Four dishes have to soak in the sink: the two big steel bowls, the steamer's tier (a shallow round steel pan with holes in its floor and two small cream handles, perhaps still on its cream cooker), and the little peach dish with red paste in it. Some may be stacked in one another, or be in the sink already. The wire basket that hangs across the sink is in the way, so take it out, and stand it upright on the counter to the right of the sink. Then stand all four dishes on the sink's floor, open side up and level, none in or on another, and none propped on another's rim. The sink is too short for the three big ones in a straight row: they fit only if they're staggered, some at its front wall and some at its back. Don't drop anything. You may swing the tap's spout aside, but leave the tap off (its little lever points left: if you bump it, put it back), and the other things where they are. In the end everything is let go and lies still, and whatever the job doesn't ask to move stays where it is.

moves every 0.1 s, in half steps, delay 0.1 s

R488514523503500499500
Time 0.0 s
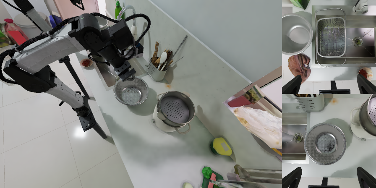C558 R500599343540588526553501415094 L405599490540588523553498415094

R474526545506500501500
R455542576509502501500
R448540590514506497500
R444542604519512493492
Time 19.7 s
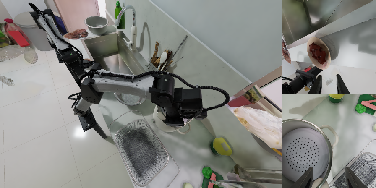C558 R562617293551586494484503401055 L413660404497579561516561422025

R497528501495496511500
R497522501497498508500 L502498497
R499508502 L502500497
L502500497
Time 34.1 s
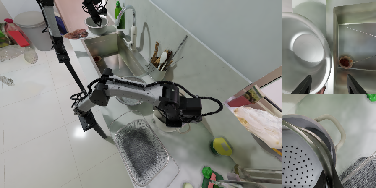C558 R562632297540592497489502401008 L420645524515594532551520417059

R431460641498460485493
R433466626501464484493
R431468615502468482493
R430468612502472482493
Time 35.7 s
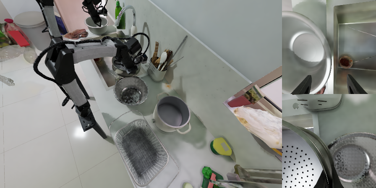C558 R506638380535591523545505411008 L419645524515594532551520417059

R450546591504498490493
R459576585501494491493
R464588584501492491493
R471596581505488489493
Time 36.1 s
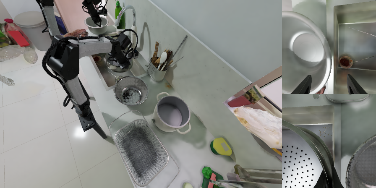C558 R494647396532591526553506415008 L419645524515594532551520417059

R478596581507486488493
R482598581510484487493
R482600585510482487493
R478600588513480487493
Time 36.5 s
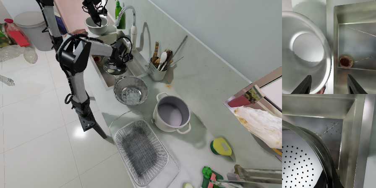C558 R487666406528592528561505421008 L419645524515594532551520417059

R473600589512478489493
R470598590514476490493
R469598591512474491493
R469594596514472492493
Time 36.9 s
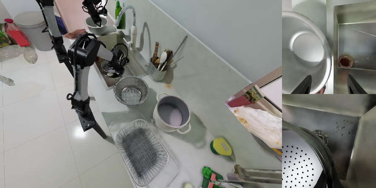C558 R480687416525592530569505428008 L419645524515594532551520417059

R469586606515472491493
R473572608518474490493
R472564605519474493493
R475558593516476493493
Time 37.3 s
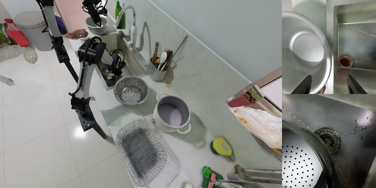C558 R473706427520592533578506437008 L419645524515594532551520417059

R477558582513478494493
R479554572511480493493
R480554563510482495493
R485544550510486495493
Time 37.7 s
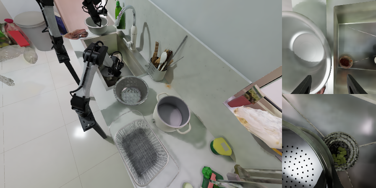C558 R468718436516591538583508445008 L419645524515594532551520417059

R491536541510490495493
R497524531509492494493
R501514529509494494493
R502502527508494495493
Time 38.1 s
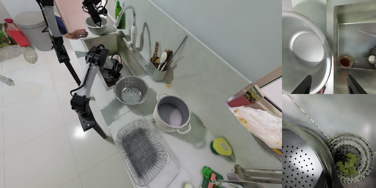C558 R467726439515591539585508448008 L419645524515594532551520417059

R502498523508496495493
R500496519505496496493
R501496517505496496493
R501496517505496496493
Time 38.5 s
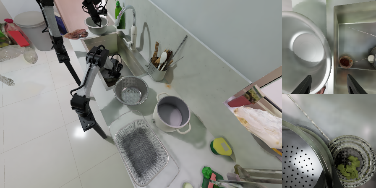C558 R467727440515590540585509448008 L419645524515594532551520417059

R499496516505496496493
R500496514505496496493
R501496510
R502496508
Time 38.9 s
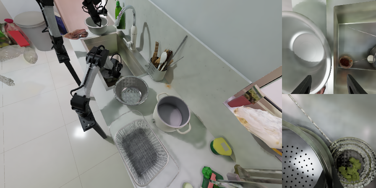C558 R467727441515590541586509450008 L419645524515594532551520417059

R501496506
hold
hold
hold
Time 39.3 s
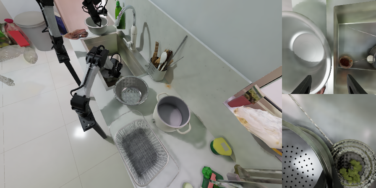C558 R466727442515589543587509451008 L419645524515594532551520417059

hold
R501500498498502499531 L505524510
R501500498498502499531 L511550521
R500500496498502499522 L514568527
R500506486 L518580532
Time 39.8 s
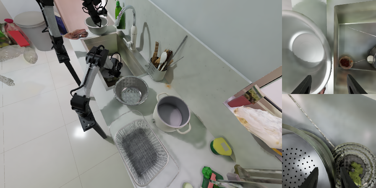C558 R467725444516588545587509451038 L419647525515593532552520417059

R500508481493502500500 L519578531
R500506481494502501500 L518568528
R494482468494500501500 L517546522
R490456456494500501500 L514532516
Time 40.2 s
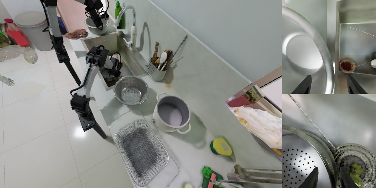C558 R466726443516588545587509451038 L420656528514594532553520418059

R487416449 L510524511
R492370471506502499500 L507526507
R499334476508504495500 L505526503
R505326465503506495500 L503524502
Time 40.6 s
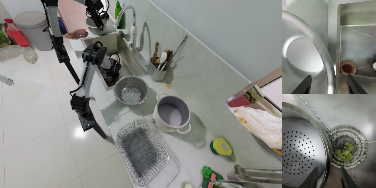C558 R464718433515590540587508451038 L422657529515593533553521418059

R519334443494510494509 L502514501
R531344427487514494509 L502506501
R545354417481520493509 L500502500500500500460
R557360406475524491505 L501500498500500500460
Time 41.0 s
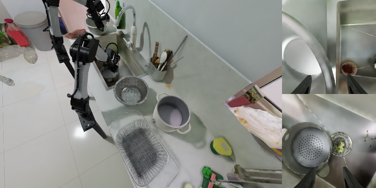C558 R464690430517588544586508450047 L422659530514593533552521417051

R566364395473526490508 L501502498499500502460
R563362391471528489505 L499502497499500502479
R559356391475530487507 L502502497499502502488
R555352386479532485500 L498500496499498502488
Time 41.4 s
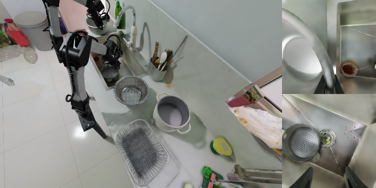C558 R472669419524591534581500441056 L422659530515593533552521417012

R545364370481534481500 L498488496499498502488
R539376357483538478500 L498476496
R537402353483540478500 L498460496
R538430352483540478500 L499444497
